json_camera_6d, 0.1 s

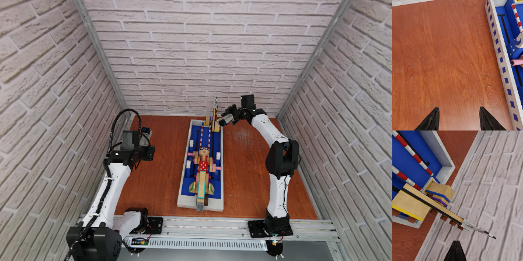R 160 -95 950, -64 -6 77, -37 -85 -38, 0. L -234 98 790, 12 0 99, 98 15 -12, 46. Camera 890, 1 -63 -78
{"right": {"position": [0.160, -0.095, 0.950], "rotation": [-0.676, 0.529, -0.513, -0.374, -0.846, -0.380], "gripper": 0.000}, "left": {"position": [-0.234, 0.098, 0.790], "rotation": [0.150, -0.988, -0.020, 0.981, 0.152, -0.120], "gripper": 0.046}}

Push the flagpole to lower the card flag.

{"right": {"position": [0.157, -0.102, 0.986], "rotation": [-0.672, 0.522, -0.525, -0.312, -0.843, -0.438], "gripper": 0.000}, "left": {"position": [-0.233, 0.098, 0.790], "rotation": [0.151, -0.988, -0.020, 0.981, 0.153, -0.120], "gripper": 0.048}}
